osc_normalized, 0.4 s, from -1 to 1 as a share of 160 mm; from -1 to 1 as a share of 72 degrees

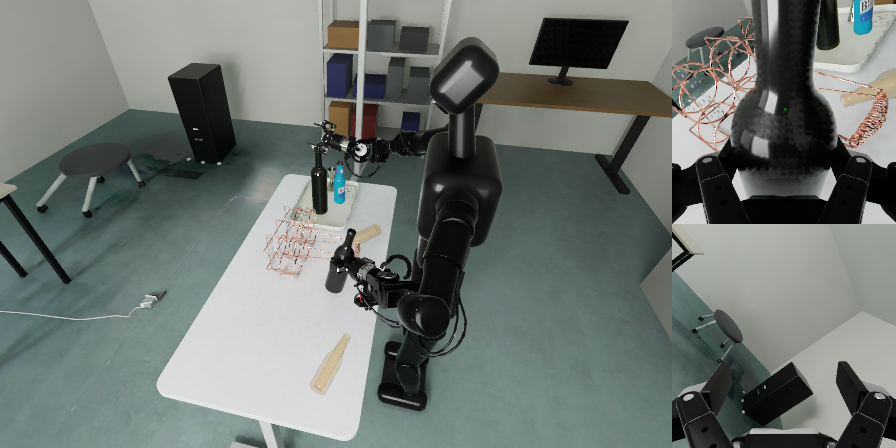R 626 -497 284, 98 -15 13, -19 -54 82, 87. L 309 137 160, 65 -64 -41, -75 -60 -26, 71. Camera 101 954 1020, 21 -74 -64, -96 -27 0

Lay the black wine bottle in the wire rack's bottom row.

[0.000, 0.000, 0.000, 0.000, 0.000, 0.000, -1.00, 0.005, 0.016, -0.100, 0.249, -0.240, -0.221, 0.33]
